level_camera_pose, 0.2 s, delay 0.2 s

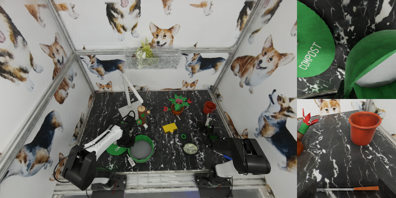R 410 825 491, 17 46 87, 98 3 -21, 95. L -133 815 313, 7 100 -4, 99 -8 -14, 6. Camera 893, -1 75 66, 100 1 0
R602706373517546587598503479095 L467704328507600496599492486006

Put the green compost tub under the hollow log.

L466704348511599500599489489000
